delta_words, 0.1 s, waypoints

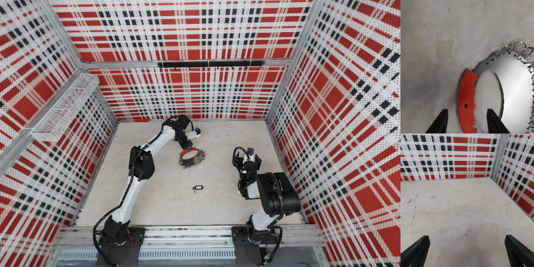R 255 793 496, 23 23 95, 97 -5 -22, 92. L -86 840 600, 29 95 15, 49 -1 -87, 46. Camera 894, -1 77 64, 100 2 0

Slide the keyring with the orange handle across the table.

R right 0 L left 2 down 1 tipaway 0 close 1
